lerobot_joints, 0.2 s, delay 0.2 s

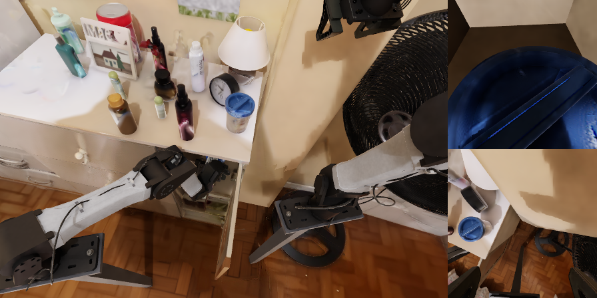R joints -12 78 98 -85 -6 -12, 275 -350 659, 44 1 -90, 2 -100 0, 92. L joints -59 198 118 43 -31 -20, 360 -111 33, 79 -32 -52, -39 -92 -3, 91. Camera -122 -2 899, 53 -17 -83, -20 -98 7
{"right_j1.pos": -12.0, "right_j2.pos": 77.9, "right_j3.pos": 98.0, "right_j4.pos": -84.6, "right_j5.pos": -6.0, "right_j6.pos": -12.0, "right_grip.pos": 100, "left_j1.pos": -58.6, "left_j2.pos": 198.1, "left_j3.pos": 118.1, "left_j4.pos": 42.7, "left_j5.pos": -30.6, "left_j6.pos": -19.5, "left_grip.pos": 99}

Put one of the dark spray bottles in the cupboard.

{"right_j1.pos": -12.0, "right_j2.pos": 77.9, "right_j3.pos": 98.0, "right_j4.pos": -84.6, "right_j5.pos": -6.0, "right_j6.pos": -12.0, "right_grip.pos": 100, "left_j1.pos": -58.7, "left_j2.pos": 197.4, "left_j3.pos": 117.0, "left_j4.pos": 43.9, "left_j5.pos": -30.4, "left_j6.pos": -19.5, "left_grip.pos": 100}
